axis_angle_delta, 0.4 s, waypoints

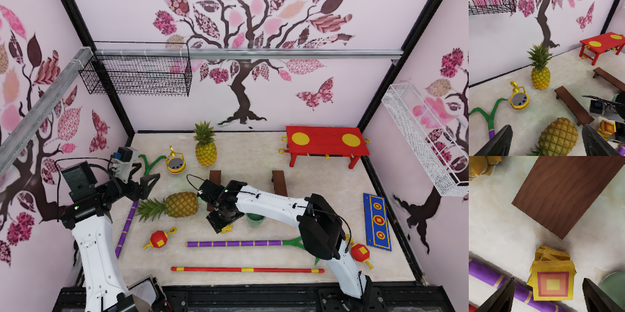R 250 95 57, 15 11 -98, 59 -81 -1, 71. L 301 320 297, 79 -50 -35, -54 -84 1, 73. Camera -118 65 880, 63 -1 -77, -1 -100 0

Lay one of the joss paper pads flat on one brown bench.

right position: -0.1 -0.4 -0.6; rotation: -0.84 0.53 -0.06 0.9; gripper: 7.0
left position: 0.0 0.1 0.3; rotation: 0.16 -0.92 -0.34 0.6; gripper: 7.4
